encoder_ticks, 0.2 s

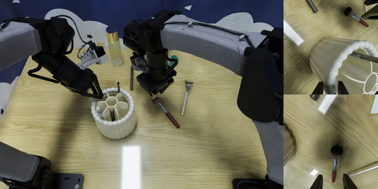R joints 48 128 113 -79 -1 8, 275 4 76, -6 -4 -100, 64 -77 -1, 32. L joints -9 87 63 -65 34 23, 240 183 117, -8 -54 -84, -50 -70 50, 24. Camera -73 36 616, 53 2 -85, 3 -100 -1
2597,3499,3335,1151,2040,2137,32,1947,3040,2766,1306,2432,2311,24

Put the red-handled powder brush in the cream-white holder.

2589,3507,3339,1125,2039,2156,33,1947,3044,2766,1304,2427,2311,20
